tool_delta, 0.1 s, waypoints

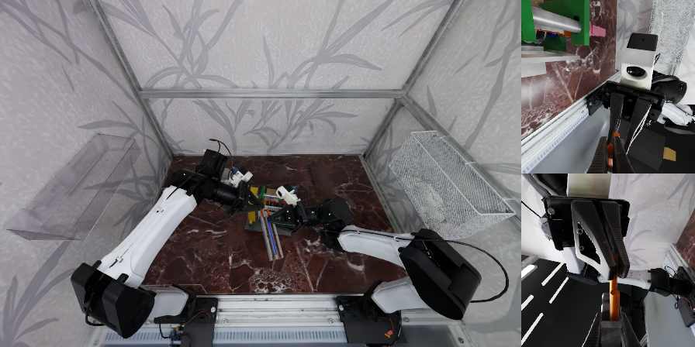R 33 514 248, -97 -16 -18, -18 98 9, 16. L -2 505 289, 86 50 -5, 50 -86 0, 5. Camera 800, 0 77 64, 100 0 0

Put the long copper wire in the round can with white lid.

R501499500500500500484 L515501497500499499495
